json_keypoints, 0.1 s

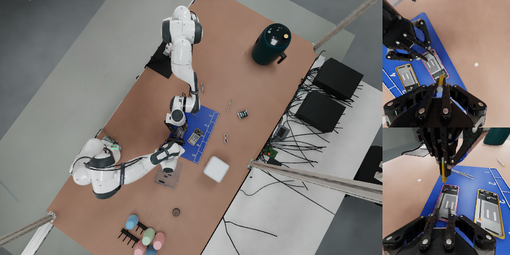R 365 -105 20, -26 66 -71, 93 37 0, 30. L 338 -16 91, -1 1 -100, -93 36 2, 14. Camera 513 -136 1423, -7 10 -99, 84 54 0
{"right": {"points": [396.3, -183.9, 104.7, 341.6, -114.4, 19.7, 388.3, -95.7, 19.9]}, "left": {"points": [339.9, -17.4, 210.6, 322.2, -10.0, 91.0, 354.4, -22.3, 90.4]}}

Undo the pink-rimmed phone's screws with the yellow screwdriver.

{"right": {"points": [395.4, -184.4, 100.9, 341.0, -114.8, 15.9, 387.4, -96.5, 15.8]}, "left": {"points": [340.7, -15.2, 210.6, 326.8, -12.9, 91.0, 346.8, -14.4, 90.3]}}
